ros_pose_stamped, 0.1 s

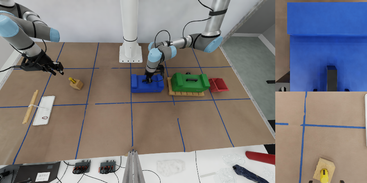R 448 -502 256, 5 2 -100, 4 -100 -2, 48. L 433 145 112, 0 0 -100, 100 0 0, 46. Camera 856 -3 807, -42 7 -91, 6 100 5
right_pose: {position: {x: 0.4476, y: -0.5020, z: 0.2560}, orientation: {x: -0.999, y: -0.022, z: -0.026, w: 0.010}}
right_gripper: {position: 0.0483}
left_pose: {position: {x: 0.4328, y: 0.1450, z: 0.1123}, orientation: {x: -0.708, y: -0.706, z: 0.000, w: 0.003}}
left_gripper: {position: 0.0461}

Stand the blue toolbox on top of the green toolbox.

right_pose: {position: {x: 0.4474, y: -0.5018, z: 0.2561}, orientation: {x: -0.999, y: -0.022, z: -0.026, w: 0.009}}
right_gripper: {position: 0.0482}
left_pose: {position: {x: 0.4325, y: 0.1445, z: 0.1140}, orientation: {x: -0.709, y: -0.706, z: 0.000, w: 0.003}}
left_gripper: {position: 0.0421}
